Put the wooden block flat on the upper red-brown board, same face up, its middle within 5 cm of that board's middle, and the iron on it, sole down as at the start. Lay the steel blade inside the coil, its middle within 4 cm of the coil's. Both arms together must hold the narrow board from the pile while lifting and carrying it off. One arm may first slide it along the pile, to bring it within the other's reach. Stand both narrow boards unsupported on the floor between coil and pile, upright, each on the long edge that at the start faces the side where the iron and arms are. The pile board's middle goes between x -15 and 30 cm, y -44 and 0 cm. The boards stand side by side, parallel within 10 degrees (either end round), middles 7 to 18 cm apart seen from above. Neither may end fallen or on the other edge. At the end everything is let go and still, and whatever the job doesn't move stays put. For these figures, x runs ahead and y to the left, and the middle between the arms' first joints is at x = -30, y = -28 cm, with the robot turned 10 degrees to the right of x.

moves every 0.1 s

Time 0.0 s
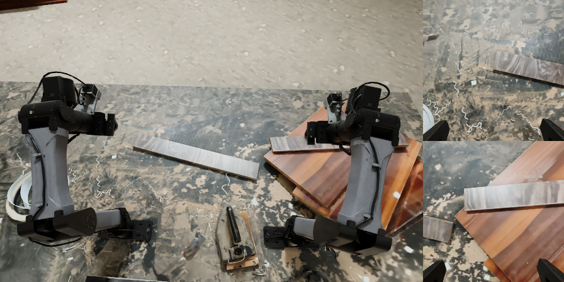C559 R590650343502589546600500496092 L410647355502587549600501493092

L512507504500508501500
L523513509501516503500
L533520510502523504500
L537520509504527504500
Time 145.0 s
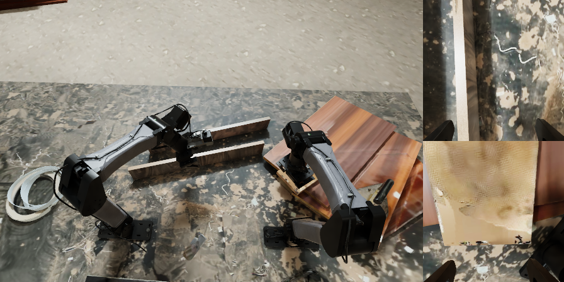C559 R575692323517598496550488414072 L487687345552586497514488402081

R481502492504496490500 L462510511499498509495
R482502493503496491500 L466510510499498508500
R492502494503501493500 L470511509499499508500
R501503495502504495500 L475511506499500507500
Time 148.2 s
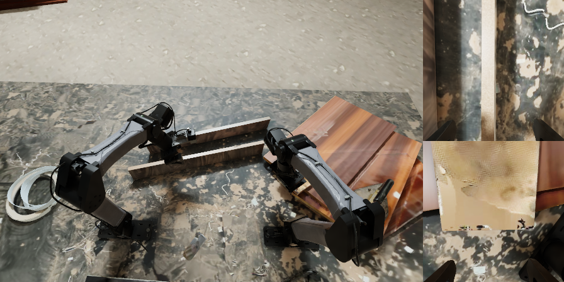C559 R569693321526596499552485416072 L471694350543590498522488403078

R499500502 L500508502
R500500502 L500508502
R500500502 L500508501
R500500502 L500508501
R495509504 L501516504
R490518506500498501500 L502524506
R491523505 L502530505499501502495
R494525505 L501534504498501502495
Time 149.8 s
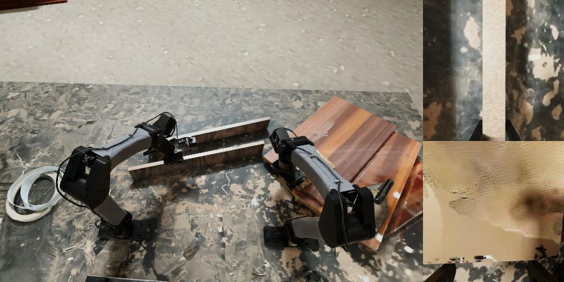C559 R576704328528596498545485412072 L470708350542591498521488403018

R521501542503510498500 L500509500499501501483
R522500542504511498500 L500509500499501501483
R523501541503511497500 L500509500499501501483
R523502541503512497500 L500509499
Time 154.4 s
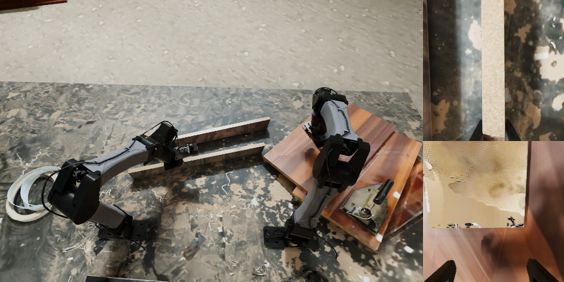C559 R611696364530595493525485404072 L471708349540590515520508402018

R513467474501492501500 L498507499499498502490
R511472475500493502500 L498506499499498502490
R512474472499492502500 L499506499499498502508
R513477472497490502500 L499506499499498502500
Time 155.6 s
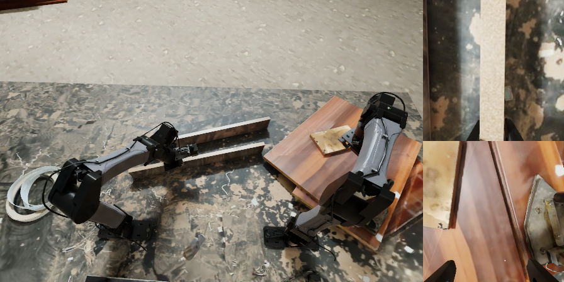C559 R629670336535594502543485411072 L470709349537591516522508403023

R514492467500485504500 L502500499499501500506
R515494466500484503500 L502500499
R510495480501487503500 L502500499
R510496482502486503500 L502500499499501500520
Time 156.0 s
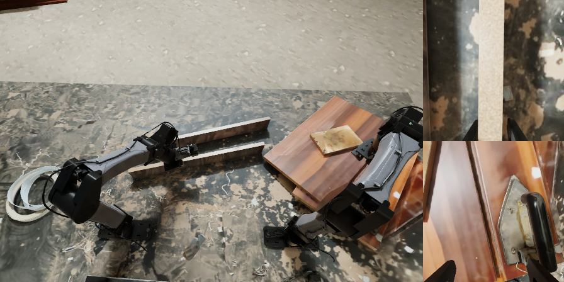C559 R634668324534594501549484414072 L470709349537591516522508403027

R513497480503485502500 L502500498499501500520
R517498474504485502500 L502500498499501500510
R521495472505485500500 L501499497500501499518
R523494477506484499500 L501499496500501499518
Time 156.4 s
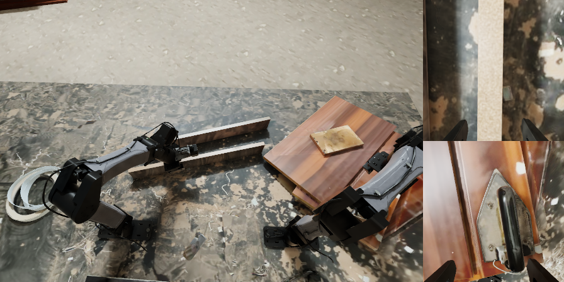C559 R639668310531595502556483419072 L470710348537592516522508403059

R525494479506483499500 L500499496500501499510
R520504487506484499500 L499488495500501499510
R515512494507486498500 L499479494501501499509
R508511504507488498500 L497468492501501499510
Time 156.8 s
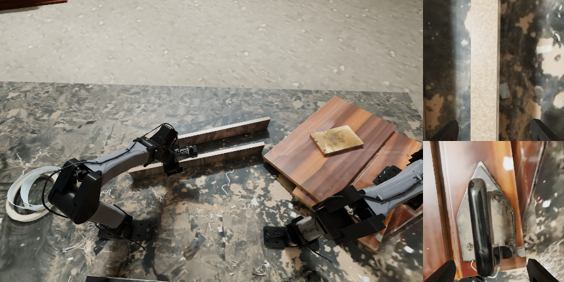C559 R643671301528596503563485424072 L469710347536592515522507403074

R506503508507491496500 L497458492501501498506
R508494512508493495500 L497450494501500498505
R508493511508495495500 L497447494
R508494511507496496500 L500453482498497501500
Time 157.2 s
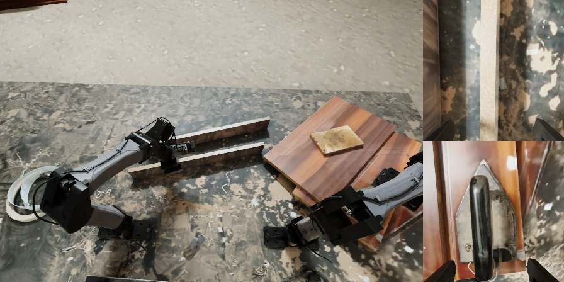C559 R643672301529596505565485426072 L469698347537591517523508403080

R507495510507496497500 L504459469496493503500
R507495510507496497500 L508471457494490505500
R507496510507497497500 L509478453493486506500
R507496510507497497500 L504484465494486505500
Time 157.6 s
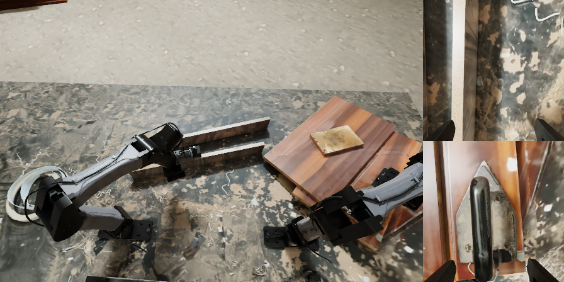C559 R644672301529596506566485426072 L473692334532594513527505404080

R506496509507497497500 L503486468495484505500
R506495509507497497500 L505486468496483504500
R506495509507497497500 L505485471498486503500
R507495509507497497500 L506485469498485503500
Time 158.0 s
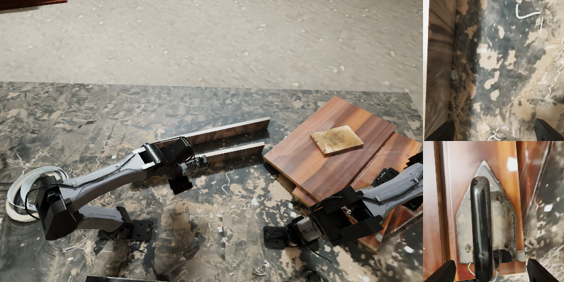C559 R643672301529596506566485426072 L477692323525596511536501407080

R507495509507497497500 L506486468498483503500
R507495509506497497500 L506487472498485503500
R507495510506497498500 L507490470497484503500
R506495510506497498500 L507493469497483504500
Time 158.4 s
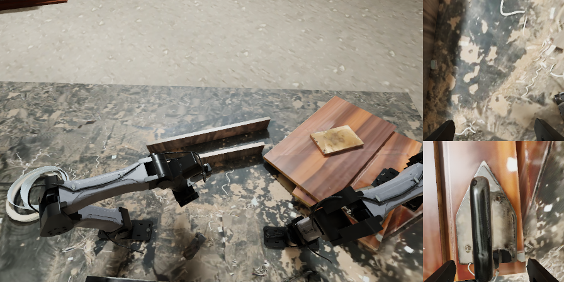C559 R644672301529596506566485426072 L481691312521597511546500411080

R506495509506497497500 L506495470497485505500
R506495509506497497500 L506499468496485506500
R507495510506497498500 L505500468496483506500
R507495510506497498500 L506501463496483506500
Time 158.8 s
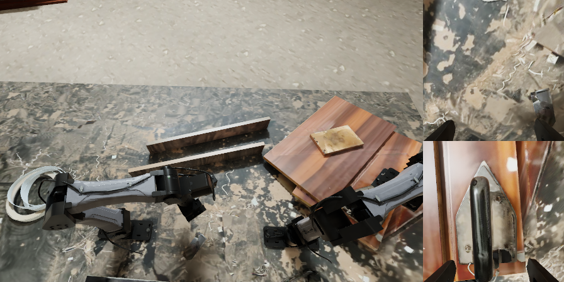C559 R644672301529596506566485426072 L484693300515599508555498417080

R507495509506497497500 L503499472497485505500
R506495510506497497500 L501500472497484505500
R506495510506497497500 L499502470497484506500
R507495509506497498500 L500504462497484507500
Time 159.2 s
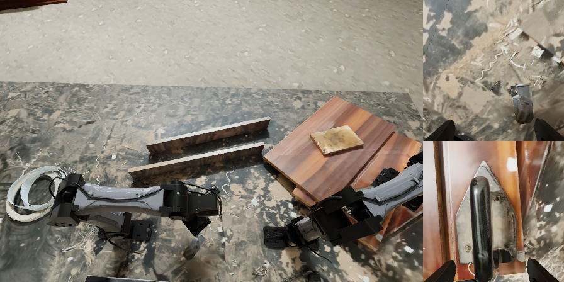C559 R644672301529596506566485426072 L486696289510599506565498424080

R507495509506497498500 L499502471497487506500
R506495509506497497500 L497504472497485506500
R506495510506497497500 L495506470496485506500
R507495510506497498500 L495509465495486506500
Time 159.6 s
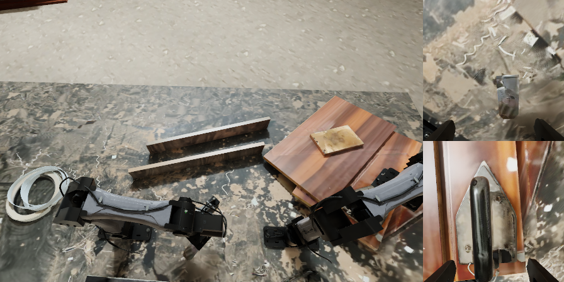C559 R644672301529596506566485426072 L486699281506600505572499431080

R506495509506497498500 L495506472496489505500
R506495509506497497500 L496508480496490504500
R507495510506497497500 L497510485497491503500
R507495510506497498500 L497513485497493503500
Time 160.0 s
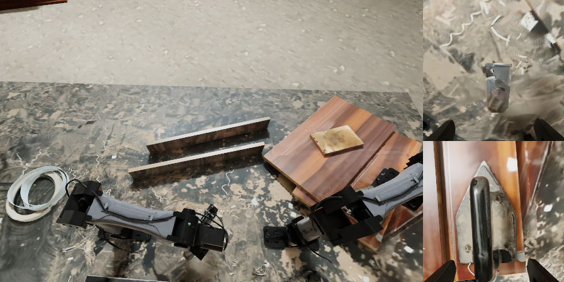C559 R644672301529596506566485426072 L486702273502600502578500438080

R506495509506497498500 L496513488497495504500
R506495509506497497500 L496512492498497503500
R506495510507497497500 L496511496498498502500
R507495510506497497500 L495511497
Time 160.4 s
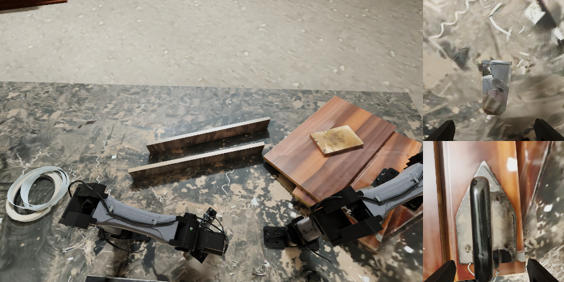C559 R644672301529596506566485426072 L485706271501600501581500441080

R506495509506497498500 L496510497
R506495509506497498500 L497509497
R506495510506497498500 L497509498
R506495510506497497500 L496508498
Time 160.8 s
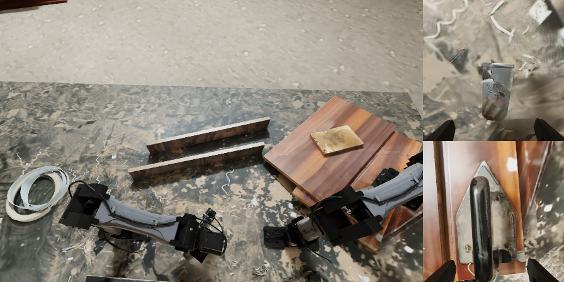C559 R644672301529596506566485426072 L485709271501600501581499441080

R506495509506497497500 L496506498
R506495509506497498500 L496503498
R506495510506497498500 L496502498
R507495509506497497500 L496502498499500503500
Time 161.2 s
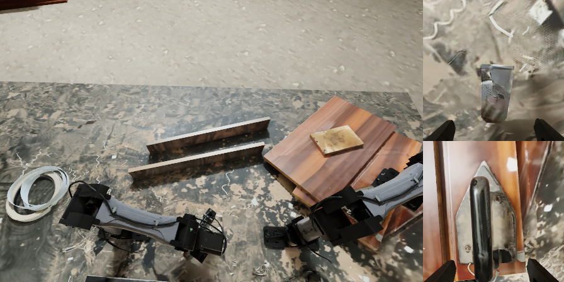C559 R644672301529596506566485426072 L485710271502600500581499441080

R506495509506497497500 L495502498499500503500
R506495510506497498500 L495502498499500503500
R507495510506497498500 L495501498499500503500
R507495510506497498500 L495501498500500503500
R506495509506497497500 L495501498500501503500
R507495509506497497500 L495501498500501503500
R506495509506497498500 L495501498499501503500
R506495510506497498500 L495501498499501504500
R506495510506497497500 L495501498499501504500
R509502511506496498500 L499510496499503503500
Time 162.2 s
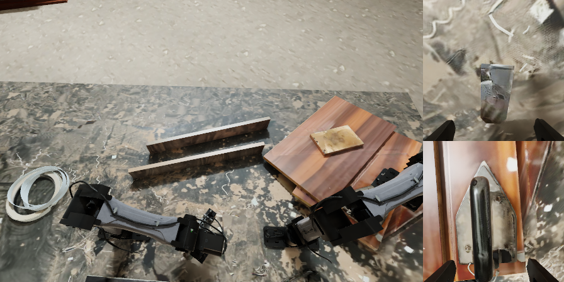C559 R644672301529596506566485426072 L485710271501600500581499441080

R512509512506495498500 L503517494499506503500
R510515512506495498500 L502522494499507503500
R509518511507495498500 L498523495500508502500
R509511511507496497500 L497514496499506501500
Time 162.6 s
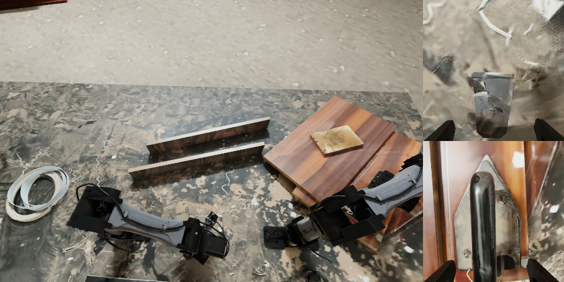C559 R643678301526596505567485428072 L486717270500600501579501439080

R510506511508496496493 L497511497499505501500
R510502511508497495493 L499509498499504501500
R508504510508497495500 L496511498499503502500
R508502510507497496500 L495509498499503502500
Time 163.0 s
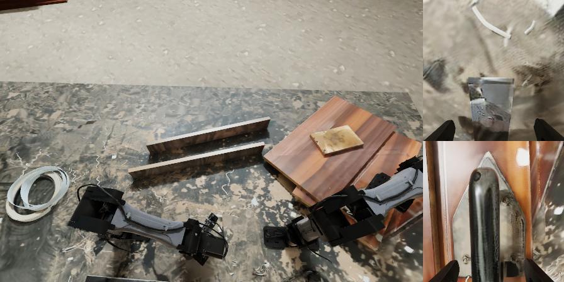C559 R643682301527596506568485428066 L486719270501600500578500438080

R509501510507497496495 L496508498499503502500
R509500510507497496495 L496507498499503502500
R508503510507497496500 L496508499499503502500
R507503509507497496500 L494509499500503503500
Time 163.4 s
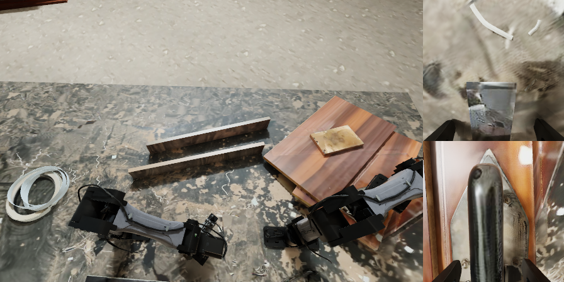C559 R643684301527596506568485428061 L486721270501600500578499438080

R507501510507497496500 L495508499500503503500
R508498510507497496500 L495506499500503503500
R509495510507497496500 L495506498499503503500
R508495510507497496500 L495506498499503503500
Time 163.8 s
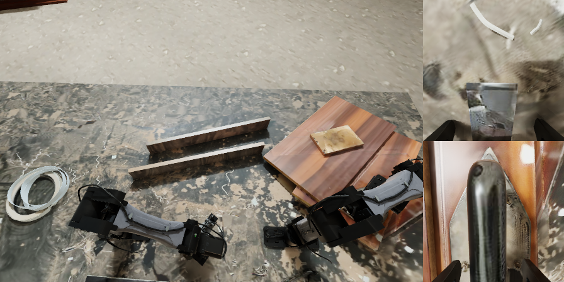C559 R643685301528596506567485428061 L486721270501600500578499438080

R508495509507497497500 L495506498500503503500
R507495509507497497500 L494506499500503503500
R507495509507497497500 L494506499500503503500
R507495510507497497500 L494506499500503503500
R507495510507497497500 L494506499500502504500
R507495510507497497500 L494506499500503504500
R507495510507497497500 L494506499500503503500
R507495510507497497500 L495506498499503503500
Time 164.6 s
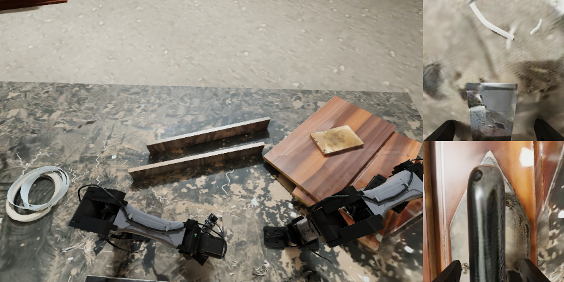C559 R644685302528596507568485428061 L486721270501600500578499438080

R506495508506497498500 L495506498499502503500
R504496506504498498500 L494506499500503503500
R502497504 L494506499500503503500
R502498503 L494506499500503504500
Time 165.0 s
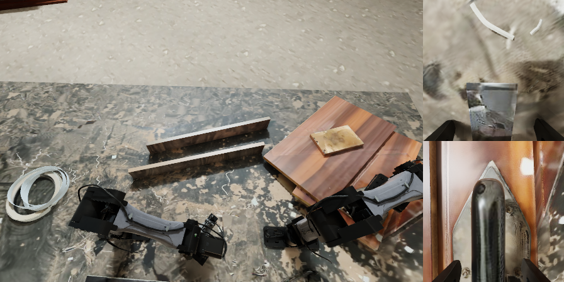C559 R645685303530595512569487428061 L486721270501600500578499438080

R501498502 L494506499500502504500
R501499502 L494506499500503504500
L495506498499503503500
L495506498499503503500
L495506498499503503500
L495506499500503503500
R500499501500499500460 L494506499500503503460
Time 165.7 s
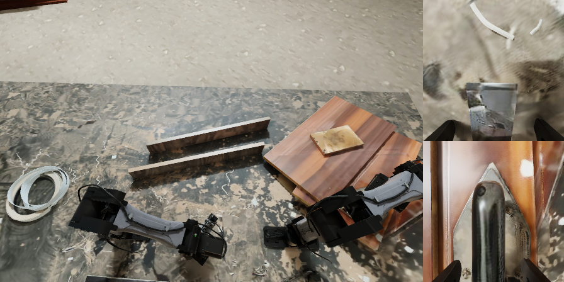C559 R645684304530594512569487428052 L486721270502600500578499438071

R500499501500500500460 L494506499500503503460
R500499501500500500460 L494506499500502504460
R501499500500500500478 L494506498500502504460
R501499499499500500479 L494506498499502504461
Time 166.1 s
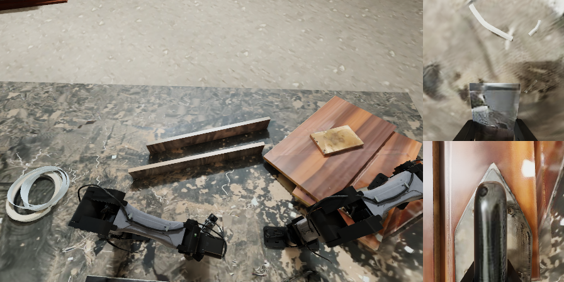C559 R645684304530595513569488428023 L486721270502600500578499438040

R501499499499500500479 L495506498499502503461
L495506498499502503461
L494506499500502503490
L494506499500502504490
L494506499500502504490
L494506498500502504490
L494506498499502503490
L494506498499502503490
L494506498499502504490
L494506499500502504490
L494506499500502504490
L495506499500502503490
L495506498500502503490
L495506498499502503490
L494506498499502504490
R497488499 L489494499499498504490
R493477497 L485482501500493504490
R494466498 L483471507500489503490
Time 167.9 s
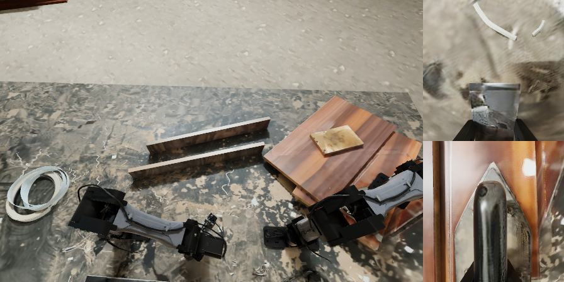C559 R644684304527596512569489429023 L485721270501600500580499440040

R497454500 L483460512499486503490
R501450507502501494490 L483456522499486502490
R508448514504502489490 L483458532499486502490
R516446520506503484490 L481463537499488503490
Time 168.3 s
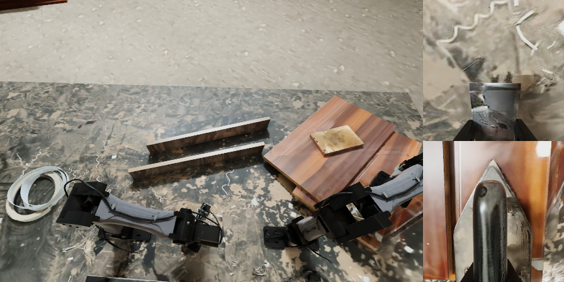C559 R640681303515599507571495430023 L482711277502600500588498452040

R521446529508505481490 L478466537499491504490
R524447533509507479490 L479467537499493503490
R524450535509508479490 L479467537499495503490
R521455525508508480490 L483473525499498502490
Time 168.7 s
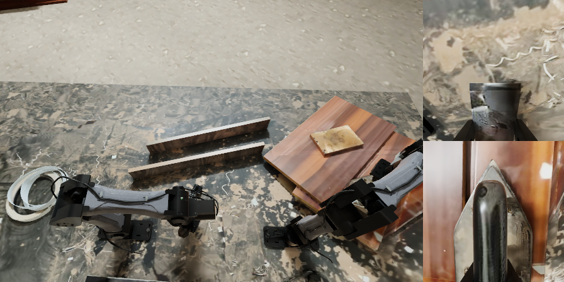C559 R641677311517598508572493431023 L479706288501600500593499463040

R520456525509509481490 L481474524499499502490
R519454527509510480490 L479474527499499502490
R520451534509511479490 L476470535499496501490
R520451529510509478490 L481473525
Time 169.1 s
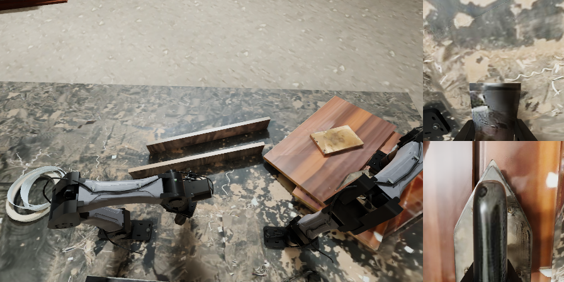C559 R641676320518598506570492429023 L474701300500600500596500471040

R520451532512510478490 L478475522499499501490
R520451532512511478490 L474477523499499502490
R521451535511512478490 L471475530499497501490
R520451539512511478490 L467474531499496500490
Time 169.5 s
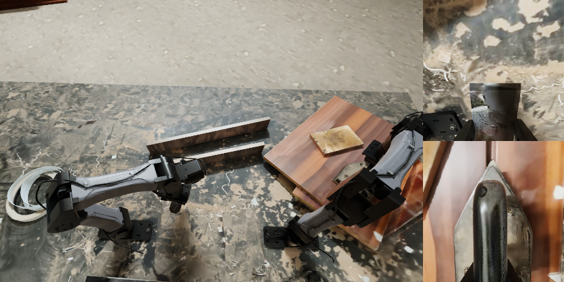C559 R641676329520598505567490427023 L469697309500600500598500478040

R519450540514511478490 L465475528499497500490
R519449536514512478490 L466477524499498501490
R520448534514512478490 L464479521499499501490
R520448534514513478490 L463480521499499500490
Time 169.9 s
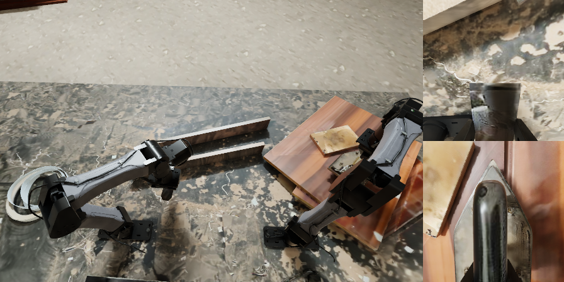C559 R641676340522597506564490424023 L459694320499600499599500487040

R520448530513512478490 L464481518499499500490
R518448530513512478490 L463481516499499500490
R517448531514512478490 L462482515499500500490
R517447527513511479490 L464482512499500500490
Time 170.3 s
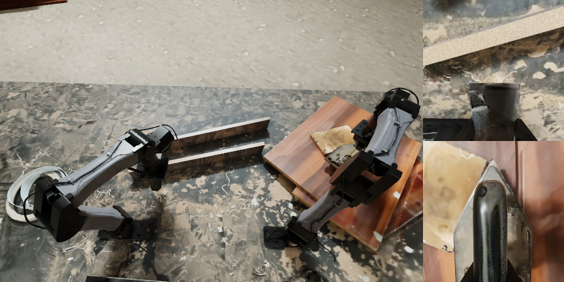C559 R641677350525597505561488422023 L448693328499600499600501495040

R517446527514511479490 L462483510500500499490
R517445528514512479490 L461483509500500499490
R517444524514511478490 L463484507500500499490
R517444524514511478490 L462484505500500499490
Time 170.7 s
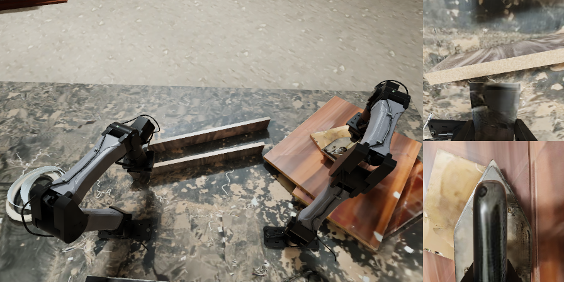C559 R641679359526596504558488419023 L436692333500600498600500502040

R516444524515511479490 L462485505500500499490
R517442521514511479490 L464485504500500499490
R518442520515510479490 L463485503500500500490
R518441519514510479490 L462486502500500500490
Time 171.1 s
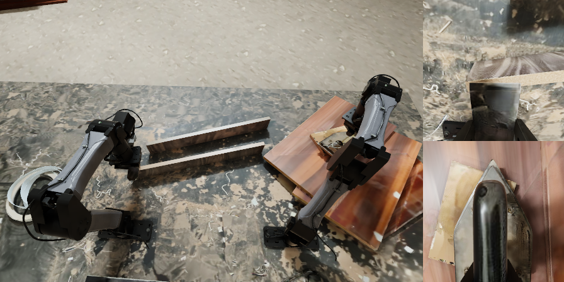C559 R641680366527596504555488418023 L425691336500600499600500508040

R518440515514510479490 L464487501499500500490
R518440511513509479490 L462489500499500500490
R518440507513508479490 L461491500498500499490
R518440504513508479490 L461493499498499499490
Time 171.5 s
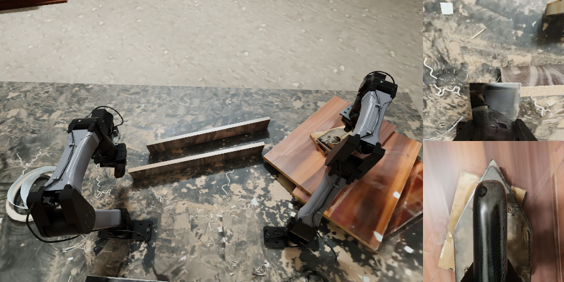C559 R641682372528596504553488416023 L410690338500600500599500516040

R518440502513507479490 L460493499498499499490
R518440502513507479490 L460493499498500500490
R518441502513507479490 L457493500499499500490
R518441502514507479490 L471493500
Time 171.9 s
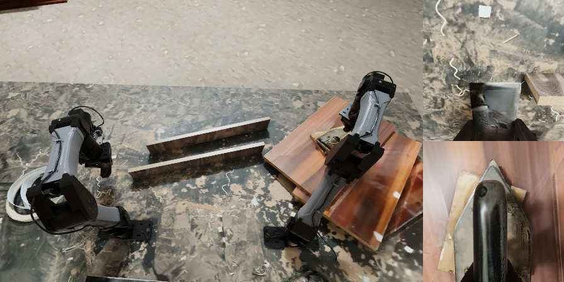C559 R641683372528596503552487416023 L397690338501600498597500524040

R518442502514506480490 L471493499500501500490
R518444503514506480490 L466493499501500500490
R518446503514506480490 L456494499501498500490
R518447503514506480490 L465495499
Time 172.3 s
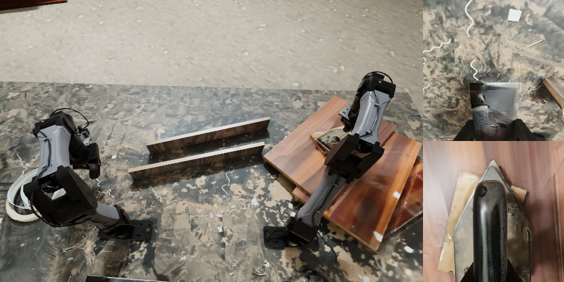C559 R641683372528596503552487416023 L386690337501600497596499529040

R518448503514506480490 L466495499501500500490
R518448503514506480490 L464495497501499501490
R517450502513506480490 L455495496502496501490
R516449500513506481490 L465495497
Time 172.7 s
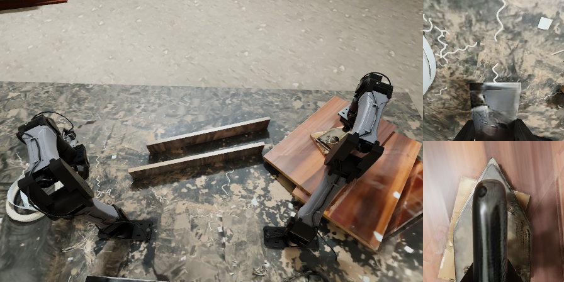C559 R642685374530595504552487415023 L375691336502600497594499535040

R515450497512506482490 L466496495501499501490
R514452496512506483490 L464497493501499501490
R514456496512506483490 L456498490501496501490
R514456497511505484490 L465497492
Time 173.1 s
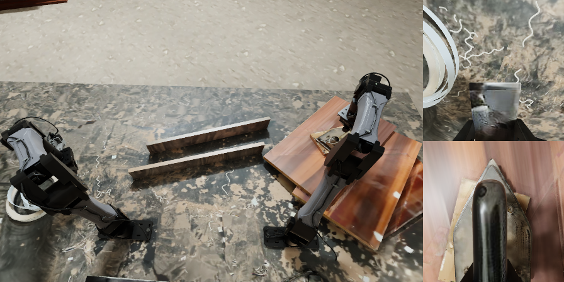C559 R642685374532595505551487415023 L363693333502600498591499541040

R512461496510505485490 L466497492501498501490
R511465495509505486490 L464497490501498501490
R510469494509505487490 L457498487501496501490
R509470494508505487490 L466498488
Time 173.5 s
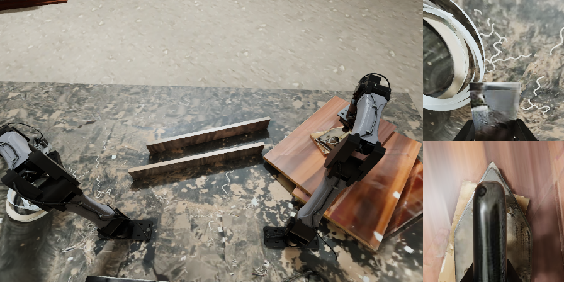C559 R643685374534594508551488415023 L352694330502600498588499547040

R506475493506505490490 L467498490501498501490
R504481491504505492490 L465498489501498501490
R502487489502505494490 L457499487501496500490
R501487489502505494490 L467499488500497500490
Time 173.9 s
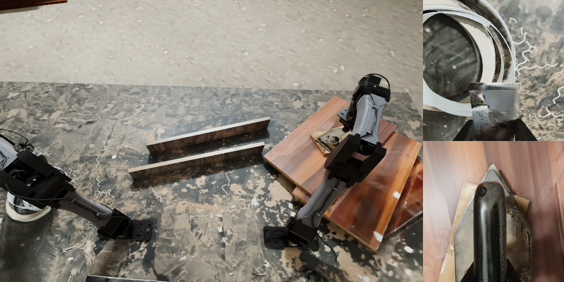C559 R643685374535593509551489415023 L341696326501600499585500552040

R499493488500504496490 L468500488500497500490
R498498486498504498490 L468500488500497499490
R496503485496504500490 L461500486500496499490
R495504485496504500490 L469501484499496498490
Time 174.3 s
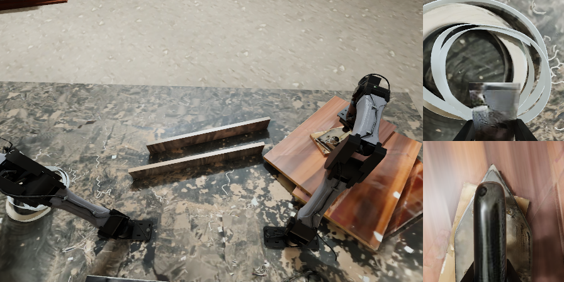C559 R643685374536593509551489415023 L328697324499600500582501557040

R495504485496504500490 L479504485499497497490
R496504486496504500490 L487505488499499496490
R496504485496504500490 L488505490499499497490
R496503486496504500490 L489505490499499497490
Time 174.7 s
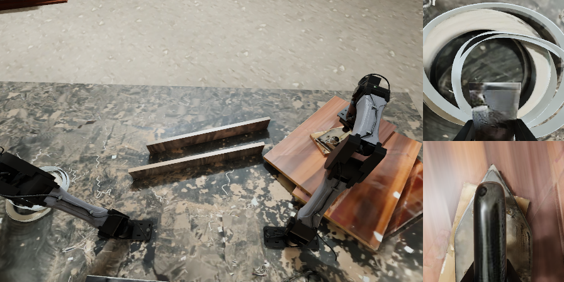C559 R643685374536593509551489415023 L322701321500600500580500560040

R496503486496504500490 L495505492499500497490
R495503486496504500490 L498505494
R495503486496504500490 L500505495
R495503486496504500490 L500507495
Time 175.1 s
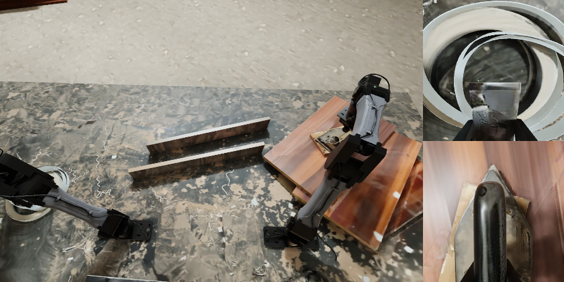C559 R643685374536593509551489415023 L321702321500600500579500561040

R496503486496504500490 L501510495
R496503486496504500490 L502512495
R496503486496504500490 L501510495
R496503486496504500490 L500506495
